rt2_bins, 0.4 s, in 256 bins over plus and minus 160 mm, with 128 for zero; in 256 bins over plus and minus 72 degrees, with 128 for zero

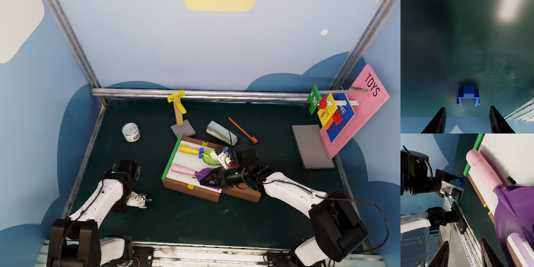R 234 25 152, -9 91 -40, 27 -37 -89, 35. L 175 362 44, -1 38 -93, -100 -3 0, 53. Camera -100 17 963, 56 4 -83, 4 -100 -1

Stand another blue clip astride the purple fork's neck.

0 128 128 128 128 128 128 162 124 127 109 128 129 127 117
